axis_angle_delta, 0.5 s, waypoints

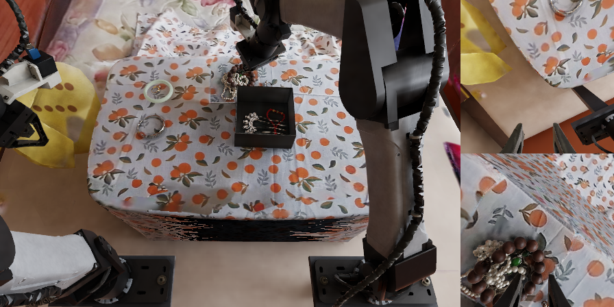R 495 -29 40, 31 20 -93, 55 -84 0, 28. L 210 351 163, 13 -9 -99, -50 -86 1, 32. Camera -34 23 565, 47 0 -88, 0 -100 0

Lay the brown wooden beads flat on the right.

right position: 1.0 -0.1 -1.6; rotation: -0.42 -0.07 0.90 5.1; gripper: 2.7
left position: 0.0 0.0 0.0; gripper: 3.1
